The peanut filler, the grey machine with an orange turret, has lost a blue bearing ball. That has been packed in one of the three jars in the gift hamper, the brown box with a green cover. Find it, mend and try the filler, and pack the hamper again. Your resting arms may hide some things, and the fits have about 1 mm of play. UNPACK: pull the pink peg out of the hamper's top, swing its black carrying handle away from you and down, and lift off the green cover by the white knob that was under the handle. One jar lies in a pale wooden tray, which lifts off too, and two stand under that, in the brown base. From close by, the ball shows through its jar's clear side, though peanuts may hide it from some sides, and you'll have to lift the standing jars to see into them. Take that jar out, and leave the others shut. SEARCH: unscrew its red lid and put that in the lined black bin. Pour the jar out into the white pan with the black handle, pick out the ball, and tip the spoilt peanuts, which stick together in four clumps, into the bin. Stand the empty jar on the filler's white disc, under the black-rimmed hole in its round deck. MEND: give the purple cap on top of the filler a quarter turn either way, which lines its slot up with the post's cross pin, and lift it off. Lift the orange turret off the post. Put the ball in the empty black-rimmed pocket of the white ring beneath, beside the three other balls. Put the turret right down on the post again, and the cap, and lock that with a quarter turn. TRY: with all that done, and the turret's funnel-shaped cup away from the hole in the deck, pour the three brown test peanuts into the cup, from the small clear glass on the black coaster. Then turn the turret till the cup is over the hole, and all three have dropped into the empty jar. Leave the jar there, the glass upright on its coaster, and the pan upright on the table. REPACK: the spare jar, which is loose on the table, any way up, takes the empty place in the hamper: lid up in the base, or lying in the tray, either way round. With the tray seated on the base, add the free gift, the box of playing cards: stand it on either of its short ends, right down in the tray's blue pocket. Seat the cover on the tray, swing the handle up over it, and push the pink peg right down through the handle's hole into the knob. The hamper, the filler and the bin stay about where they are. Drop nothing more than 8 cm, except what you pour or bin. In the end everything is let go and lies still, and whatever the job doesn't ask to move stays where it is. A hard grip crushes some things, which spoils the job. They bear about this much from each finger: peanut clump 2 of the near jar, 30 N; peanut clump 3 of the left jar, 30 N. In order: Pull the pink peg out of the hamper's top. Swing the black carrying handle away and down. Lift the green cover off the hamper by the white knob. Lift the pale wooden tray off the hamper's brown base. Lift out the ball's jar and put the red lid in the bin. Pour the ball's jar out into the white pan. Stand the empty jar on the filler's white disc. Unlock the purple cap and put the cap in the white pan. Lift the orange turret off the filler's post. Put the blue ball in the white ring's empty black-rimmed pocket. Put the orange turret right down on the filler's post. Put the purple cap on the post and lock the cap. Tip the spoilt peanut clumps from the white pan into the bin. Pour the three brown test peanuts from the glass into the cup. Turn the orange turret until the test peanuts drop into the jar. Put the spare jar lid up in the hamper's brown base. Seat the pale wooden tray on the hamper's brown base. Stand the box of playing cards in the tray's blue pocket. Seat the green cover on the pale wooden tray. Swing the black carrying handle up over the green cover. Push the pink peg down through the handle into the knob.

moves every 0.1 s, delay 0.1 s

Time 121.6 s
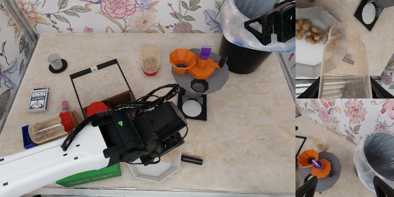C560 R564584359460556573585492553094 L509641298539588527581453535071

R486519467480505506500 L511482515522500491490
R482522464477505506500 L510482514524500491490
R479523460476505506500 L511480516526500491490
R479523459475506506500 L513476518527500490490
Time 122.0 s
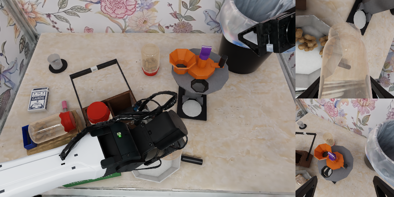C560 R558586349458563565586504552094 L510642300542582538580446528071

R482523462476506506500 L513475518526500490490
R481527464475506505500 L513474518527499490490
R480531466474506505500 L514472518528499489490
R481531471476506504500 L512471518527499490490
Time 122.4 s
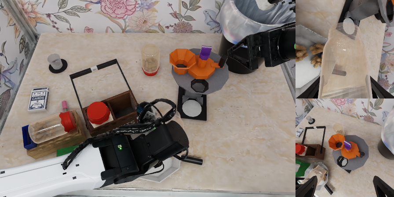C560 R551589337454571554586519548094 L513641302546572552578439516071

R480534475477506504500 L513468520528499489490
R478536479478507503500 L515465521530499489490
R483530485482506502500 L513467517526499490490
R487525492486506501500 L515467518528499490490
